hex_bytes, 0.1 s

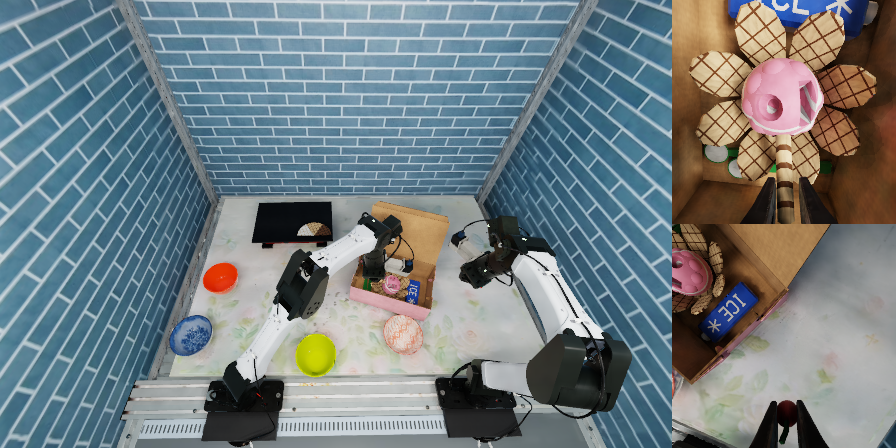R 379 721 408, -15 95 27, 86 -1 51, 14. L 138 817 459, 16 99 -4, -15 -1 -99, 18. Camera 889, 1 77 64, 100 -1 0

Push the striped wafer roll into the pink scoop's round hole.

800800800800800800EC67FB8017FF800800800B6B
